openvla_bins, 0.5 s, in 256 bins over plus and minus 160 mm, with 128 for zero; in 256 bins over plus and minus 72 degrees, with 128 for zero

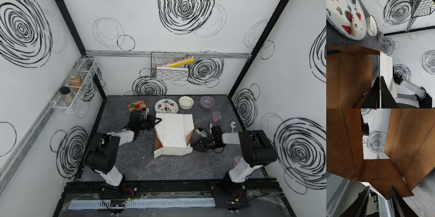R 180 236 837, -99 15 7, 14 55 82, 43. L -22 76 883, 83 -19 53, 33 -61 -72, 3. Camera 884, 2 -64 -77

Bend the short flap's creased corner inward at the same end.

128 130 132 127 128 128 89 128 128 128 128 128 128 0
